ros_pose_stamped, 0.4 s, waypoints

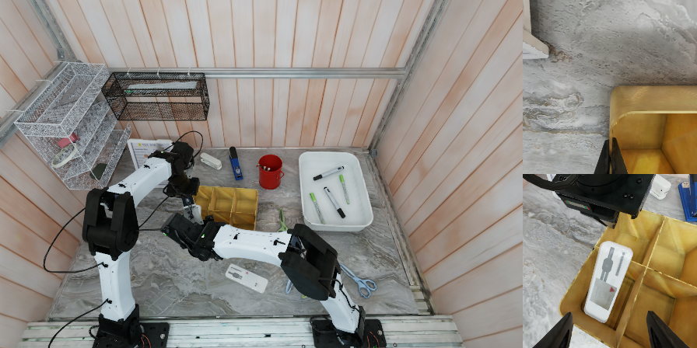R 288 146 127, 69 28 -67, 34 -94 -5, 68. L 439 200 73, 19 -3 -98, -9 -100 1, 3. Camera -124 -59 878, 64 -1 -77, -1 -100 0
right_pose: {position: {x: 0.2882, y: 0.1457, z: 0.1273}, orientation: {x: -0.900, y: -0.150, z: -0.398, w: 0.091}}
right_gripper: {position: 0.0678}
left_pose: {position: {x: 0.4389, y: 0.1995, z: 0.0735}, orientation: {x: 0.994, y: -0.046, z: 0.095, w: 0.010}}
left_gripper: {position: 0.0028}

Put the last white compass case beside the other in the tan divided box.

right_pose: {position: {x: 0.2096, y: 0.0704, z: 0.1234}, orientation: {x: -0.882, y: -0.404, z: -0.232, w: 0.072}}
right_gripper: {position: 0.0741}
left_pose: {position: {x: 0.4322, y: 0.1975, z: 0.0695}, orientation: {x: 0.995, y: -0.051, z: 0.086, w: 0.002}}
left_gripper: {position: 0.0000}
